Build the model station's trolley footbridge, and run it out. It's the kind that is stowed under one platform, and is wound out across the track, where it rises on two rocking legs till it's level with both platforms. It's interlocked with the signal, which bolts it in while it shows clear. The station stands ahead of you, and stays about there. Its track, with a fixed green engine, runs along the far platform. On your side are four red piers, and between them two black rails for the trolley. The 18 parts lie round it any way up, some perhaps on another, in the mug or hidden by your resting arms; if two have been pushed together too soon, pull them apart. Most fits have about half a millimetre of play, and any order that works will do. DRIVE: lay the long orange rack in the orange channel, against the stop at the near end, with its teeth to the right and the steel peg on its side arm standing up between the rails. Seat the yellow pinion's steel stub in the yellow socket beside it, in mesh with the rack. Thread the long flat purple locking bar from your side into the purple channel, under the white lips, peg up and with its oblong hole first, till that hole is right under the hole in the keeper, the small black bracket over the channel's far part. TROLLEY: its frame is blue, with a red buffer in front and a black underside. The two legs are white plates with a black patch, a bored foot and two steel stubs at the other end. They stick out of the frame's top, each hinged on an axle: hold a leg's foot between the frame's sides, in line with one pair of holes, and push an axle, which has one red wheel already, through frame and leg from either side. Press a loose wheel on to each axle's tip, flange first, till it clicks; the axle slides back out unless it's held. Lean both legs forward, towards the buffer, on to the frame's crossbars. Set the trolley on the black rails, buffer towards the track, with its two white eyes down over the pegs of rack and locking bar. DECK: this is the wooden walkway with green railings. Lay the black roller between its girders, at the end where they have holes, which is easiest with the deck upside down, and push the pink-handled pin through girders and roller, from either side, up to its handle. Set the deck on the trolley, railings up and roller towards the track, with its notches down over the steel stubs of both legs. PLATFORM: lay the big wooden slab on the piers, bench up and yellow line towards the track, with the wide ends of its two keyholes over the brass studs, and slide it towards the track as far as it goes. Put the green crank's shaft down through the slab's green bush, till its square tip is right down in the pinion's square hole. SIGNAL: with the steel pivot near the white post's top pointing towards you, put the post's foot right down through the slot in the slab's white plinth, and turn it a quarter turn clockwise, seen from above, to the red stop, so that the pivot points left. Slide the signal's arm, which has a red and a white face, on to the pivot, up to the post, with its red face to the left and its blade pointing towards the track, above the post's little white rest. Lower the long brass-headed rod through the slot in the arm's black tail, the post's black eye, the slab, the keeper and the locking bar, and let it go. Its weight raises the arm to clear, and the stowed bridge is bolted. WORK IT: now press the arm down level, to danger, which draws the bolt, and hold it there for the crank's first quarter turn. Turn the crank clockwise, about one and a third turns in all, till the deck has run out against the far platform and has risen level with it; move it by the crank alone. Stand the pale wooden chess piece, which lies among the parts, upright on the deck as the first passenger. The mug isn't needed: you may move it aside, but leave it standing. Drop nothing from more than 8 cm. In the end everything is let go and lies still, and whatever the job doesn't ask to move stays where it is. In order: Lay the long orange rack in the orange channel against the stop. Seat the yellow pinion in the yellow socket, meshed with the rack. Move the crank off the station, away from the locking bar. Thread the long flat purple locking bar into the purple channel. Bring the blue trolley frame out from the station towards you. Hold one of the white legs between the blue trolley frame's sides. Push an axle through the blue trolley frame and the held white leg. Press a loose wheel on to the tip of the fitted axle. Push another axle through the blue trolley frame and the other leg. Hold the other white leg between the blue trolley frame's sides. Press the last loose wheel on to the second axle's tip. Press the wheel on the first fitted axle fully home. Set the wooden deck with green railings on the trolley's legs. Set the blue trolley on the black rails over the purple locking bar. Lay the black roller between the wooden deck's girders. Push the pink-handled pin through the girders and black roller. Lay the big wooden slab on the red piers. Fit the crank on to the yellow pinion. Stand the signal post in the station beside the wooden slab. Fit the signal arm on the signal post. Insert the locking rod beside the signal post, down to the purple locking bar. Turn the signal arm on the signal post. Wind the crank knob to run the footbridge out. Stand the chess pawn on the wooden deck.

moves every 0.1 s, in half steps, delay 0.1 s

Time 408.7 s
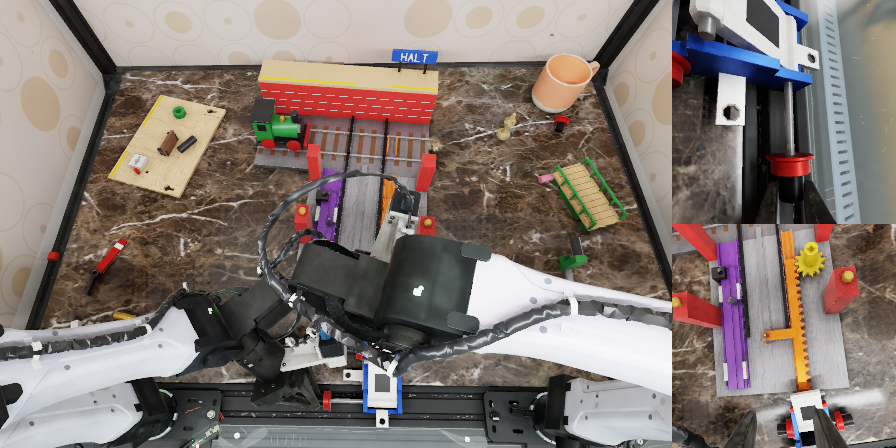C564 R513632299502587549597510478038 L488669258558568455498446416017

R511520540486494499500 L498502501511496501490
R512520538486492499500 L498504504511496501490
R515520542487492501500 L498504504511496501490
R518522551487494501500 L498506504514496501490
R516520539487494501500 L498504504513496502490
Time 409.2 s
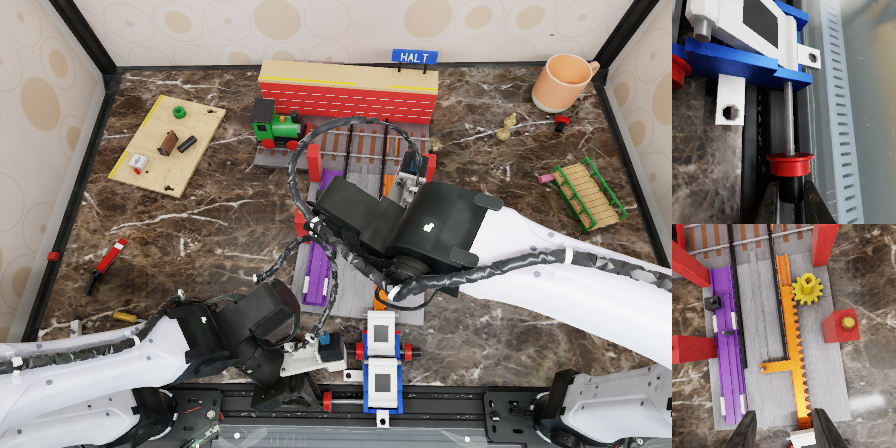C564 R518633313503588548596511474038 L488669257558570460499451413017

R509520526487490501500 L500504506511496501490
R509518519487490501500 L500504506510498502490
R509516516489492502500 L498506507511498501490
R510516515489492502500 L498504507511498501490
R505516509489492502500 L498504507510496499490
